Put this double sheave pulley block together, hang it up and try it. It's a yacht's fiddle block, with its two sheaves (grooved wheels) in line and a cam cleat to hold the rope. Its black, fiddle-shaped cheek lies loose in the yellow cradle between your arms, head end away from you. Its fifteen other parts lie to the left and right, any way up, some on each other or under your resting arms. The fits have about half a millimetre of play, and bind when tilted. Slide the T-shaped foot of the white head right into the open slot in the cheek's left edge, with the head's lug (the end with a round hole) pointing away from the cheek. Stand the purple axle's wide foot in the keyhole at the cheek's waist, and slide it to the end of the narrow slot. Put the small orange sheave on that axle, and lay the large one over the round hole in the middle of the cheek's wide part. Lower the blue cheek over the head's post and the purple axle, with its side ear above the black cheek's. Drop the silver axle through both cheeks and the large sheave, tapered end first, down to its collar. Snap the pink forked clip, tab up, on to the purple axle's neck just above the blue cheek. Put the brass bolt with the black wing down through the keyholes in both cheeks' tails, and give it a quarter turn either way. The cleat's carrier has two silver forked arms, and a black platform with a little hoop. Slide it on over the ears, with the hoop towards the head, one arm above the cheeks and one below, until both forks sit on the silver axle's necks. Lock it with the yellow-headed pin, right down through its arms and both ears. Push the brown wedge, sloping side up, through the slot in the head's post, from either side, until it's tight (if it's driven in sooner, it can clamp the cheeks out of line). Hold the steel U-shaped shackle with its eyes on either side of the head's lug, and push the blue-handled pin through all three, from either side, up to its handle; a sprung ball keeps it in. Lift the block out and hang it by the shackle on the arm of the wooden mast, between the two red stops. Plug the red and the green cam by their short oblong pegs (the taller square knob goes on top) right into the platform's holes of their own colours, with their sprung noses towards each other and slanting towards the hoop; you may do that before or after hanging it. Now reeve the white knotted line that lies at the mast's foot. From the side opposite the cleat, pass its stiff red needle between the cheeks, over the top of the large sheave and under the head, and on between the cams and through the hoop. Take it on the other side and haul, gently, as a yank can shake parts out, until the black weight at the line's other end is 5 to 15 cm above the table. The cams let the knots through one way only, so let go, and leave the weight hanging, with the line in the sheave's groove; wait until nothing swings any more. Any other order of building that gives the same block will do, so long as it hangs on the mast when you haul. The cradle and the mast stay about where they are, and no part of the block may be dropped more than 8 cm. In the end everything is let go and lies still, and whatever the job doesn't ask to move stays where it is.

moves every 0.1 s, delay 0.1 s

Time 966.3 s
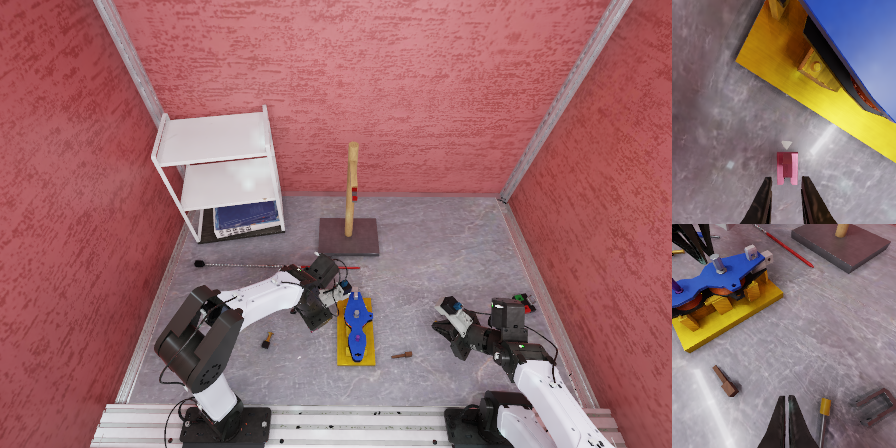C550 R566709333439561550563500578002 L491722343515598510553501415021

L498516496
L497516495
L498516495
L498516496
L497513495
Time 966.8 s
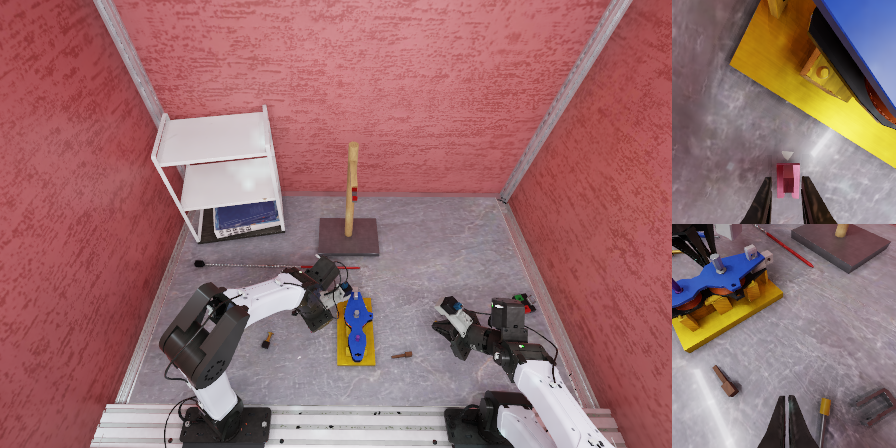C550 R566709333439561550563500578002 L492726343515598511552501415021

L496511495
L496508494
L496508494
L495508493
L495508493
